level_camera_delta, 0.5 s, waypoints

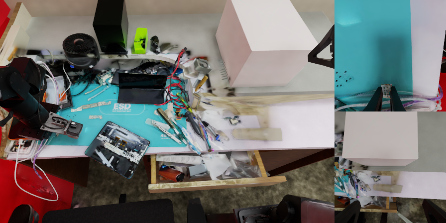R 334 241 265, -5 86 52, 100 0 10, 92. L -319 542 218, -1 100 -1, -20 -1 -98, 13. Camera 556, 4 87 48, 100 -5 0

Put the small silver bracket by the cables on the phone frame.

R500500500 L532478493500499500487
